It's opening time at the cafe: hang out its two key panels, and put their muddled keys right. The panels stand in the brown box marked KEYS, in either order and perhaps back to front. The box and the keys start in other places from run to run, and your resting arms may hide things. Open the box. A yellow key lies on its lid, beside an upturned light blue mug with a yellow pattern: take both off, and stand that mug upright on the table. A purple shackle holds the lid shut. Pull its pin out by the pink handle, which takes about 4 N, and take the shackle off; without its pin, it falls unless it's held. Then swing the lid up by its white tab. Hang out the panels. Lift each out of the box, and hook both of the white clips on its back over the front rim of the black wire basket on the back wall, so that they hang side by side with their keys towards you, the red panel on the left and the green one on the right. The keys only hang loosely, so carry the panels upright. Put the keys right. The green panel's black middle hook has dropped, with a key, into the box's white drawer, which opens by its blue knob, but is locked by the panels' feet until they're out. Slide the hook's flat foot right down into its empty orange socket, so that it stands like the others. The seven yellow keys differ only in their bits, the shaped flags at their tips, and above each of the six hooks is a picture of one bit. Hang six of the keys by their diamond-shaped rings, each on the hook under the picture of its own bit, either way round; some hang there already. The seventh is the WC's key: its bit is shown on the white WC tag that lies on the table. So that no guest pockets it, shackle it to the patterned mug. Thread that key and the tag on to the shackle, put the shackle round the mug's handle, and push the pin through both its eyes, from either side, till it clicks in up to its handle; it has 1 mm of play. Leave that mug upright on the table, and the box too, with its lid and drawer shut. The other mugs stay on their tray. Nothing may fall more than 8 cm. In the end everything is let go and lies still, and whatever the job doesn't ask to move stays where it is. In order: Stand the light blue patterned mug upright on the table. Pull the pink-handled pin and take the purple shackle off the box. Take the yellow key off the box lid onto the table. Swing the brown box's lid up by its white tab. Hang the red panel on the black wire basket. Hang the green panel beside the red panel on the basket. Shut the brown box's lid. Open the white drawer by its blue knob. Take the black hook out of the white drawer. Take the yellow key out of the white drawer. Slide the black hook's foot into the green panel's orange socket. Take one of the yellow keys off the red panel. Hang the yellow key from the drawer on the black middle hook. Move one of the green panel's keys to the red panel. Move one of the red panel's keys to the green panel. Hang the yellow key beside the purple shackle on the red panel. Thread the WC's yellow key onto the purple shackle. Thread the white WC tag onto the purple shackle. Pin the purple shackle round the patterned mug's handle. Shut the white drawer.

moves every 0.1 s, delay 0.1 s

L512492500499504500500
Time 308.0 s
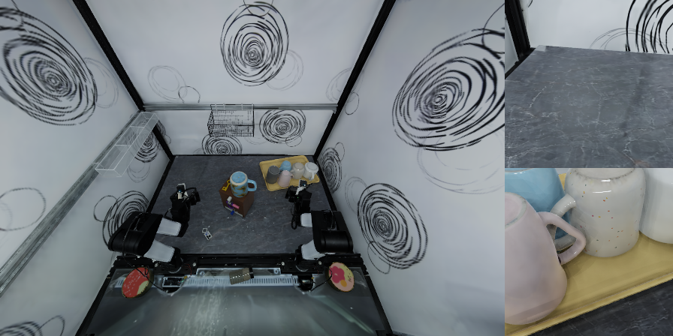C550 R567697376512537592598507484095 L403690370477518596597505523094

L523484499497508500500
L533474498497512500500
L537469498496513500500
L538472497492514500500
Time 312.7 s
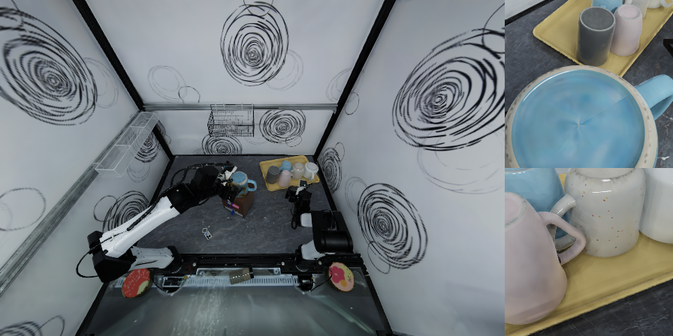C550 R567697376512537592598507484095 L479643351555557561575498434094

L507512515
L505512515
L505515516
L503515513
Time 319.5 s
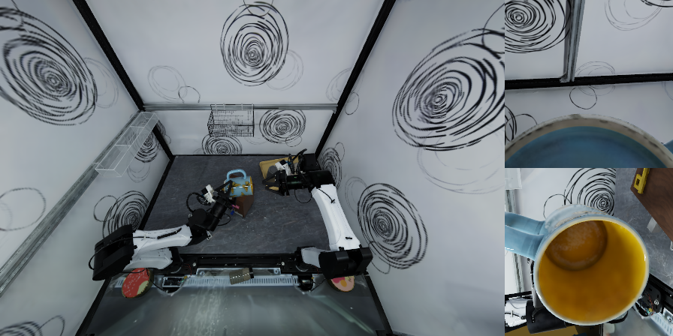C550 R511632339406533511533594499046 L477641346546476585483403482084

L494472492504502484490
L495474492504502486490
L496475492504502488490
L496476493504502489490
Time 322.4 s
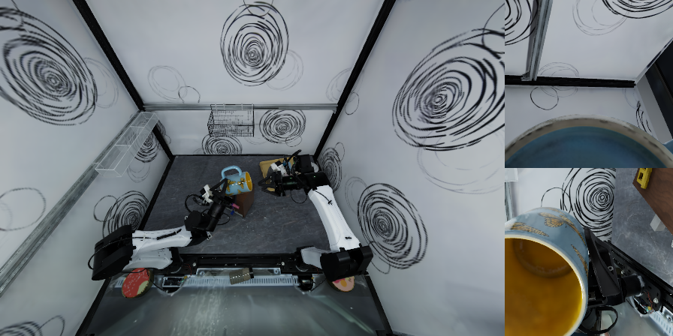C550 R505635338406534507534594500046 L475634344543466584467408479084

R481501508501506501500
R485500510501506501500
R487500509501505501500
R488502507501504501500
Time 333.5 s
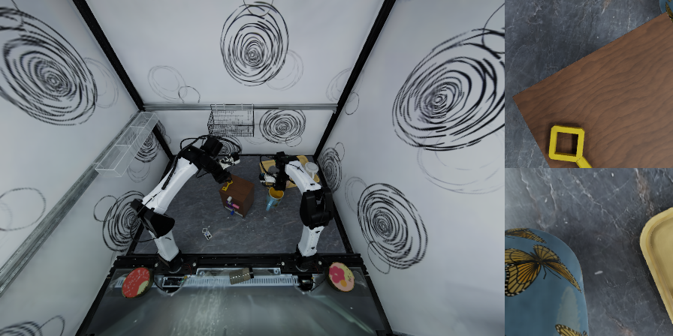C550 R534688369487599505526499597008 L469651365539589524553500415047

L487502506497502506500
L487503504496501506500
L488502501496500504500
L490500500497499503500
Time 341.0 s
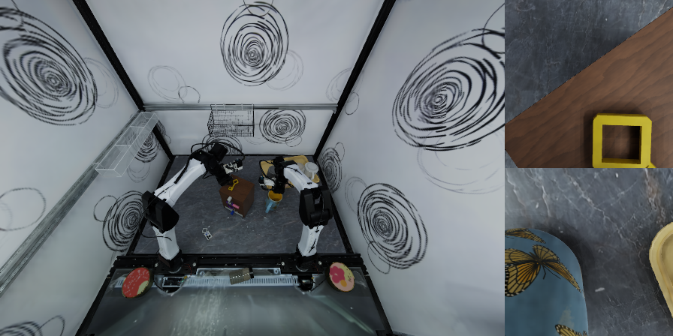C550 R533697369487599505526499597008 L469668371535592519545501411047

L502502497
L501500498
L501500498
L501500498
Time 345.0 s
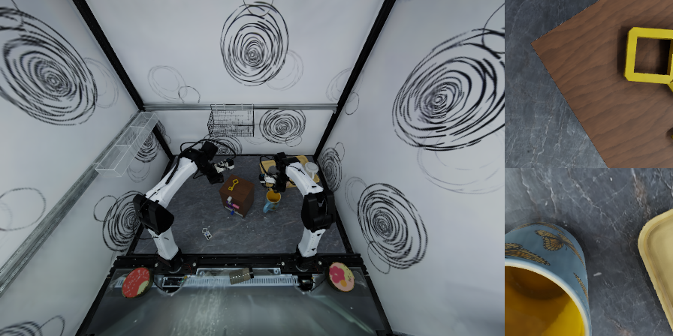C550 R532685366487598511523492597040 L455667367531593517551498414017

R487479483517493497490 L470513506508501496500
R487482489519494497490 L477520511509501496500
R487485493519494498495 L483525513509502496500
R486485495520495498500 L486527515509502496500
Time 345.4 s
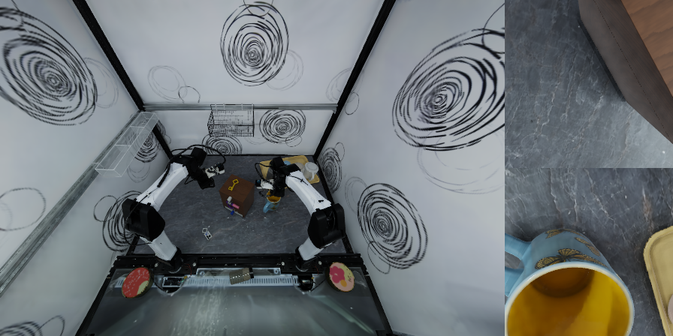C550 R527681358487596523513479597031 L444676366531594516554497416017

R485484496521495499500 L487527517510502496500
R484484496521495499500 L488526517510502496500
R484484497522496500500 L489527516510502496500
R484485498522497500500 L489528515510502496500
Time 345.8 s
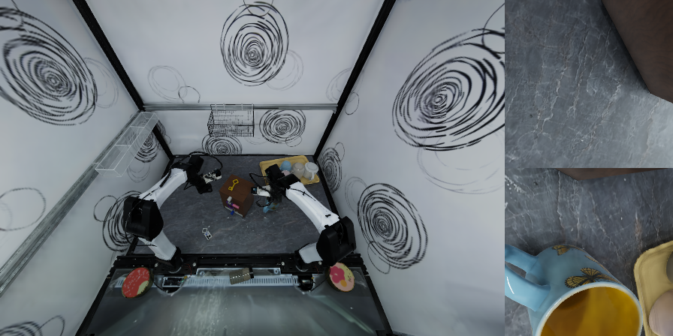C550 R522679353486593535505466594031 L439688367530594516555497416017

R484486499522497501500 L489530514509503496500
R483486500523497502500 L488532512508503497500
R484487500523497502500 L487535512508503497500
R483487501523498503500 L487538510506503497500
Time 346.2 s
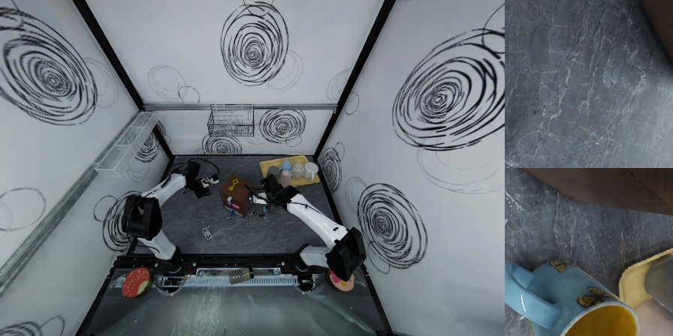C550 R517679348483586548497451587031 L434698367531593519555498416017

R480488500526497503500 L488539508505503497500
R476489499529497504500 L489536508506504497500
R474490497532497506500 L494529508506504497500
R472488498534498508500 L498524509506503497500
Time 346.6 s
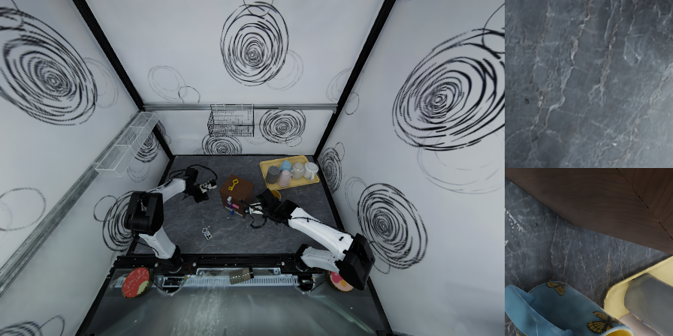C550 R510683342478575563486434574031 L429712367532593518554497416017

R472486498535499510500 L502517510506503497500
R470483497535500512500 L502513508506502497500
R471479494534501513500 L502511506505502498500
R472476491534501515500 L501511505504502498500
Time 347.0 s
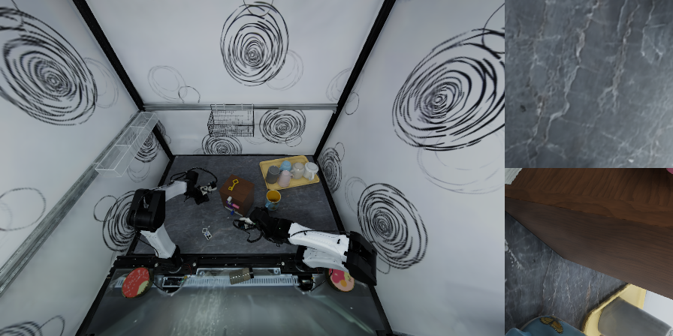C550 R502688335470556577481417553031 L429716368532593520554499416017

R472474490531502515500 L501509504503502498500
R473474490529503515500 L501507503503502498500
R471469494525505516500 L501504502503502498523
R469467497523505517500 L501503502503502498523
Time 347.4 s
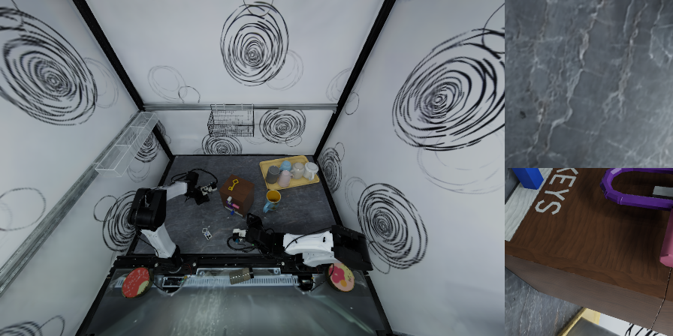C550 R494689329462538585480408533031 L429718368532592520554500416022

R467466503521506518500 L499490500502502498512
R466467506519506517500 L496477498502502498500
R477467507514506516500 L499467494504501494500
R485464505510505517500 L503456493507501491500
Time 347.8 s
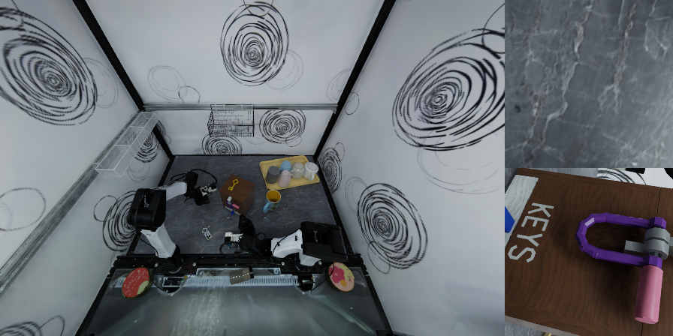C550 R483690329461521590483403515031 L428716367533593519553498415039

R492464503507504516500 L512455489512501485500
R495472502505504513500 L518463481512501480500
R497478502503504510500 L522471475512502476483
R497481501503503509500 L523470480514502474483
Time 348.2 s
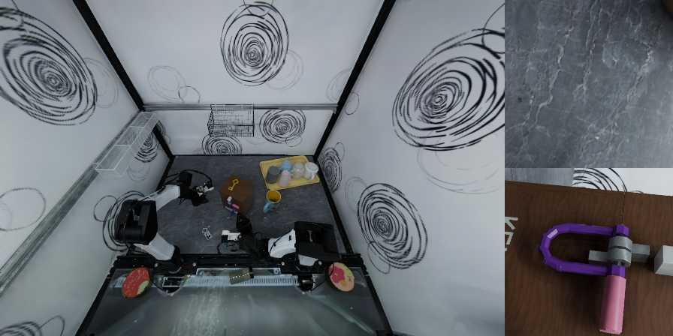C550 R482685329461515591490401512031 L430706362544586526553499415035

R497485501502503507500 L528466483516504473491
R499490501501502505500 L532463484517506473500
R499495501500501503500 L536464482517509473500
L538465481516510474500
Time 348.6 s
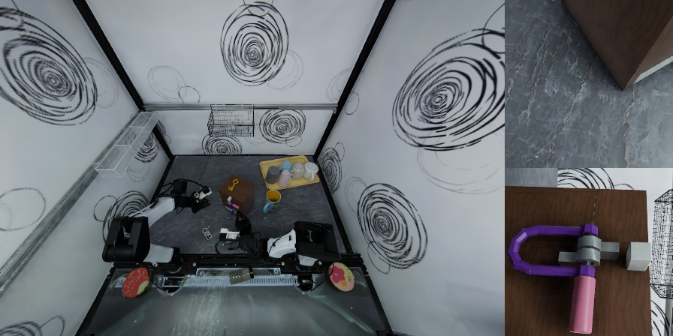C550 R481680329463510592497401510031 L438699352565568534550496413023

L531471487513509480500
L530471489512510482500
L527472491511510484500
L525475489510510485500
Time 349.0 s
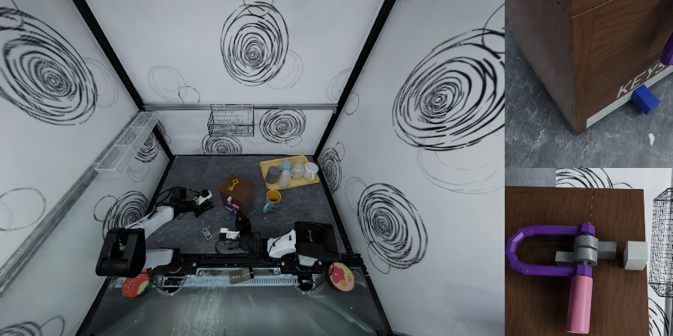C550 R481680329463510592497400510031 L445694347577554534543495410023

L522476489510509486500
L519478493509508488500
L517479495508507490500
L515480496508506492500
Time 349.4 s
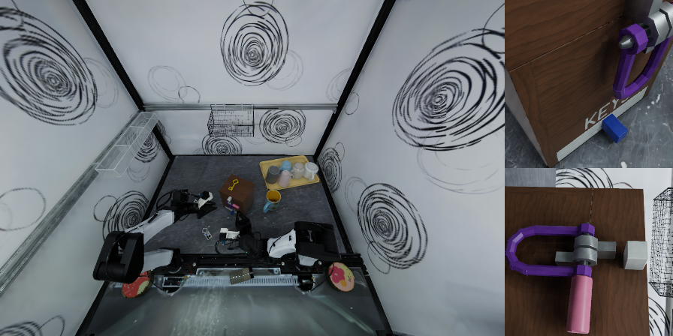C550 R481680329463510592498401510031 L450691345583546531538495408023

L514482496507506493500
L513484495507506493500
L513484496507506493500
L511486496506505493500
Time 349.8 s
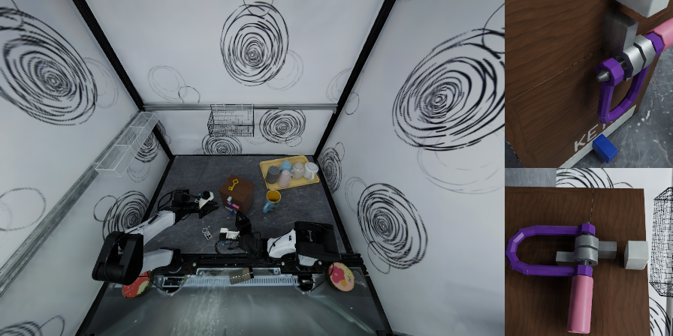C550 R481681329463510592498401510031 L453689344586541529534496406023

L509487497506505494500
L507489497505504496500
L506490497505503496500
L505491498504503497500
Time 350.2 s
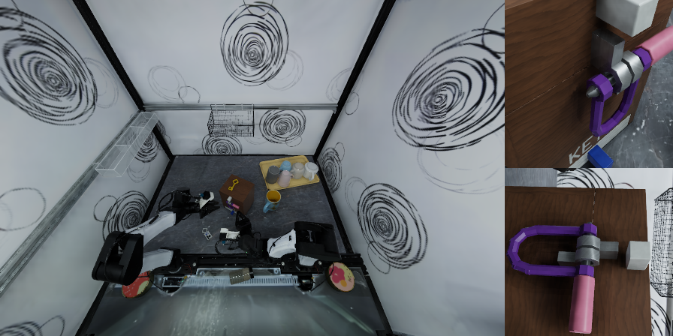C550 R481681329463510592497401510031 L454687344588539528532496405023

L504491498504503497500
L504491498504503497500
L504492498504502498500
L503494499504501498500
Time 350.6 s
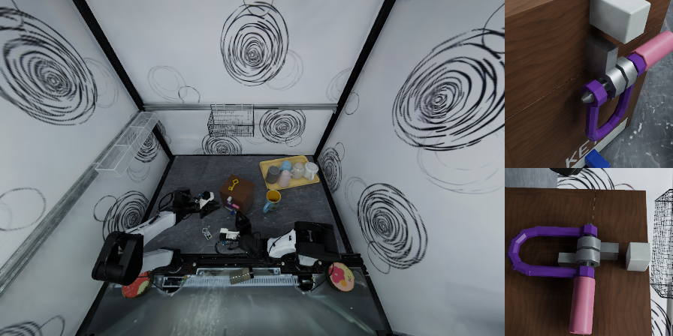C550 R481681329462510592497401510031 L455686343589537528531497405023

L501497499
hold
hold
hold
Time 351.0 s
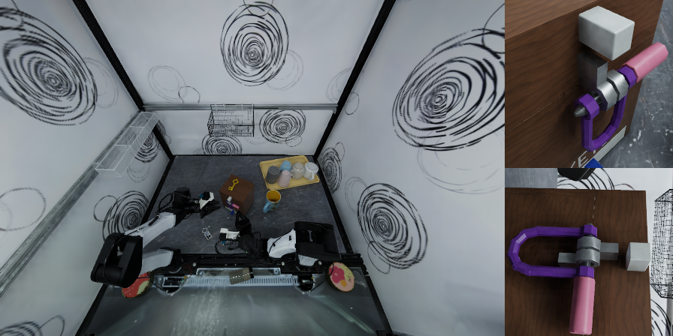C550 R481681329462510592497401510031 L456685343590535528530499405023

hold
hold
R498501509 L507504503
R497503517 L514506506
R496503516 L514507506
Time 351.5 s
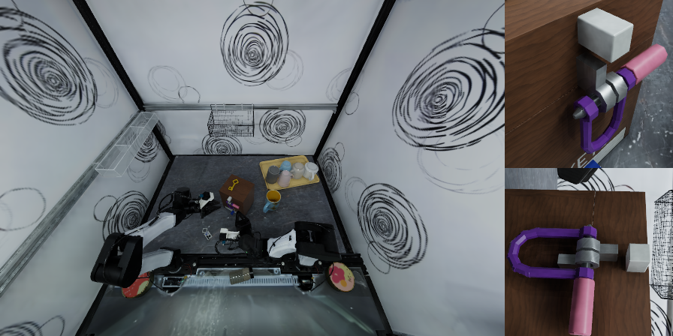C550 R481681330462510592498401510031 L457685343590534527529499404023

R494504516501500499500 L513509510499498502500
R492505514 L511508512500496502500
R492505514 L510507511501496502500
R493504512 L509505512501496502500
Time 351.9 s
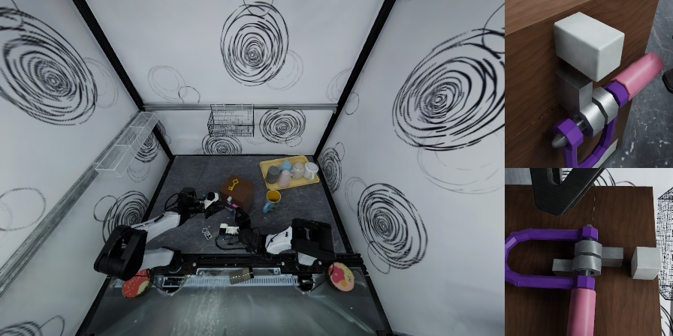C550 R480681335463511592498401511031 L462687343591534524527497404023

R493503510 L507505512502496502500
R494502509 L507506511501496502500
R494503510 L507505511501496502500
R495504510 L507504511501496501500
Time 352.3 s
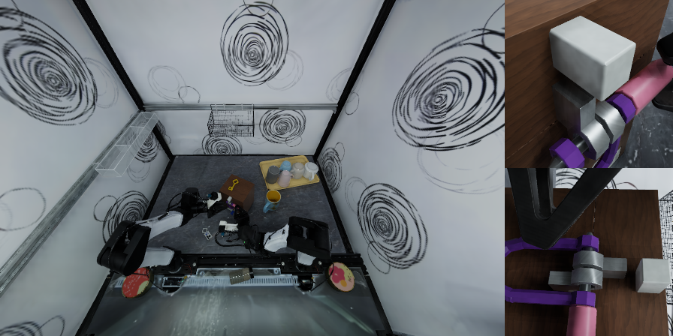C550 R479681339463510592498401510031 L465688344591534525527498404023

R494504510 L507505511501497501500
R496503507 L505504510502497501500
R496503504 L502502509502497502500
R498503503 L501500509502497502500
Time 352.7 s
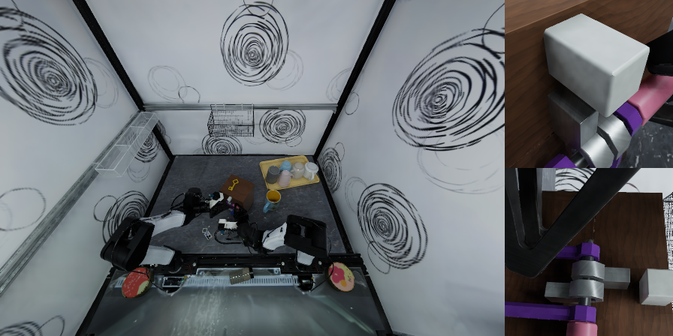C550 R478682340463511592498401511031 L467689345591534525527497404023

R498503503 L500500508502497502500
R498503503 L500500508502497502500
R499503503 L500500508502497502500
R499503502 L500500507502497501500
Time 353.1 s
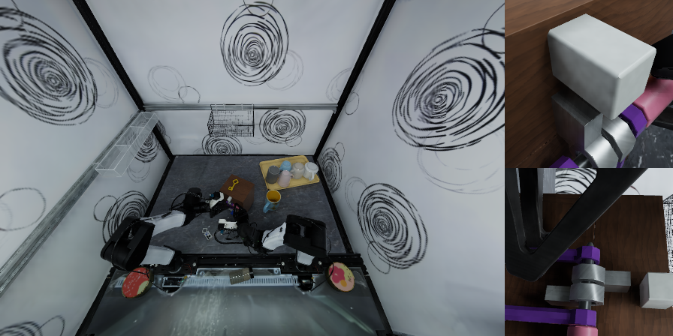C550 R478682341462511592498401510031 L467690345590535526528498404023

L500499506
L501498504
L501498503
L501498502
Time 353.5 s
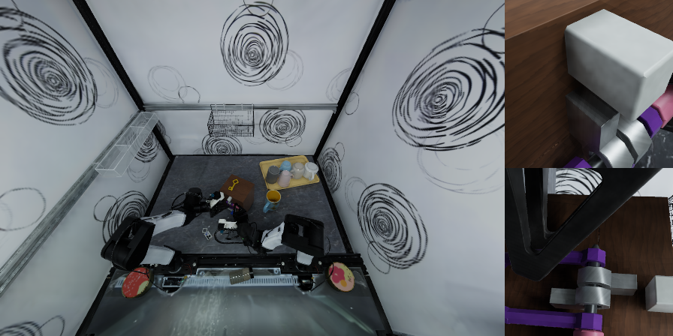C550 R477683341462510592497401510031 L467690346589536528530499405023

L501498502
L501498502
L501498502
L501498502
R500500500500500499495 L500498501500500500495
R500500500500500499495 L500498501500500500495
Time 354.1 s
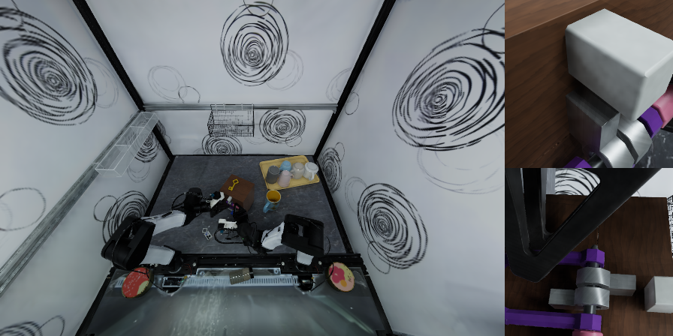C550 R477683341462510592497401510030 L467690346589535528531499405022

R500500500500500499495 L500498501500500500495
R501501500500500499495 L500499500500501500495
R501501500500500499495 L500499499500501500495
R501501500500500499495 L500500499500501500495
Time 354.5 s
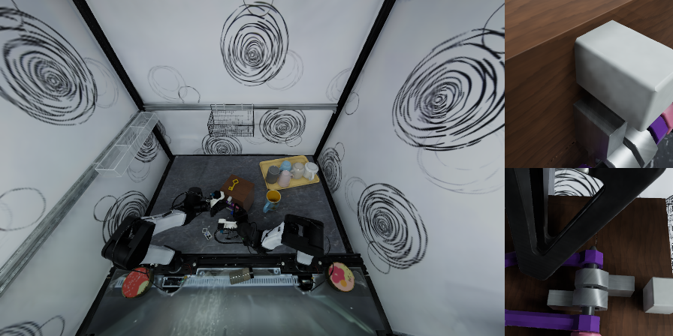C550 R477682341462510592497400510022 L467689347589535529531499405014

R501501500500500500495 L500501498500501500495
R500501500500500500495 L499502497499501500495
R500501500499500500495 L499502497499501500495
R500501500499500499495 L499502498499500500495
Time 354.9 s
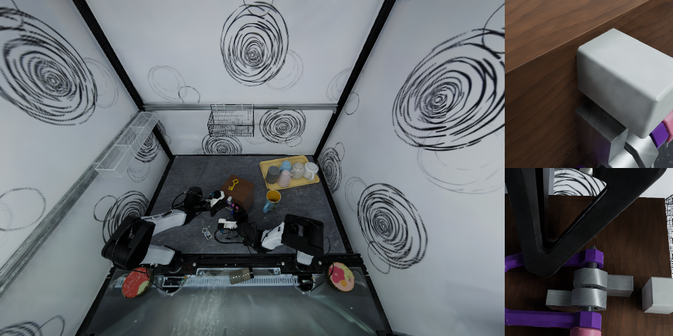C550 R477682341462509592498400509015 L467689347589535528530499405006

R501502499499500499495 L499502498499500500495
R501502499499500499495 L499502498499500500495
R501502499499500499495 L499502498499500500495
R502503497499500499508 L498502499500500500508
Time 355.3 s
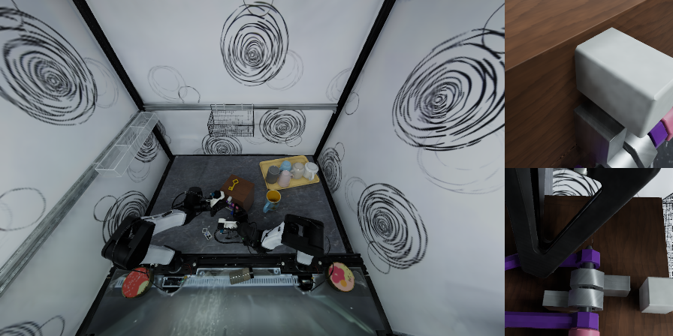C550 R477682341463509592498400509014 L467689347589535528530499405006

R504503495 L496502500
R506503494 L496502500
R509503493 L495502500
R512503493 L496502500
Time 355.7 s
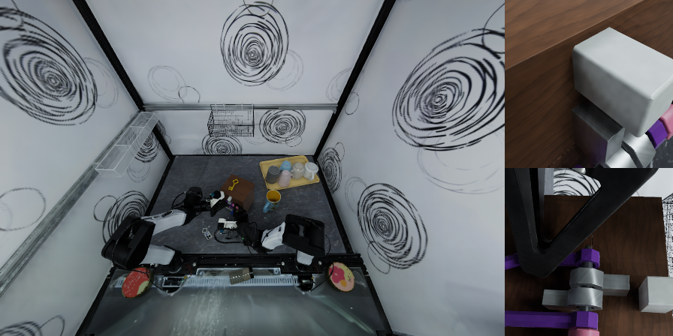C550 R477682341462510592498401510014 L467689347590535528530499405007

R513504493 L496502501
R517504491 L498502500
R521504489 L501502499
R523504488 L501502499
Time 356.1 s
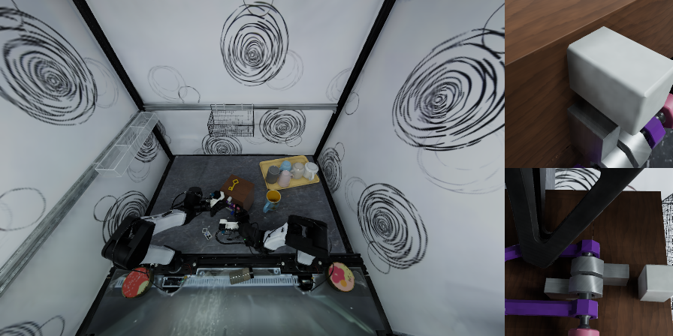C550 R480682340461510592498401510014 L467689346590535527529499404007

R523504488 L500502499
R522504489
R520504491
R518505492
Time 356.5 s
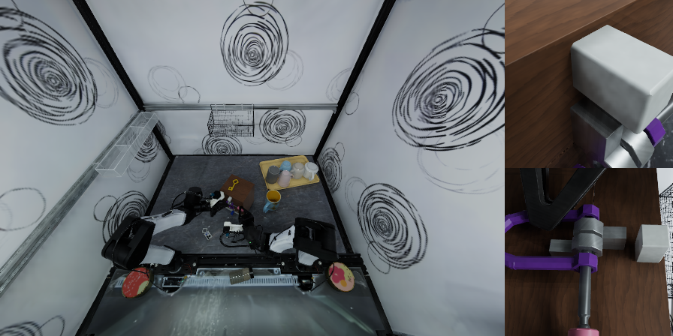C550 R485681337461510592498401510014 L467689346590535527529499404007

R514504494
R514504494
R513502494
R514501494
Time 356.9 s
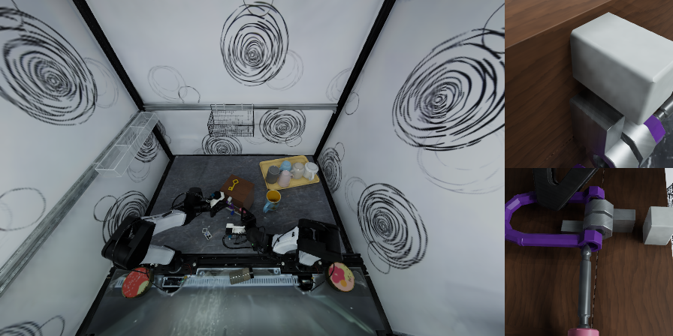C550 R487683336462512592496401511014 L467690346589535528530499405007

R513498493
R510496495501501503500
R508495496501501503500
R506496498501502503500
